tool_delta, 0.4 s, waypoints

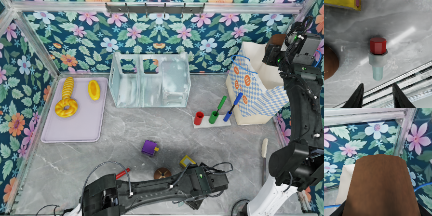R 448 511 571, 24 43 87, 97 -1 -26, 73. L 99 786 105, 0 100 1, 82 1 -58, 43. Camera 853, 1 85 53, 100 -1 0

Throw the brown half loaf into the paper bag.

R502499496500501500490 L500500500500500500501
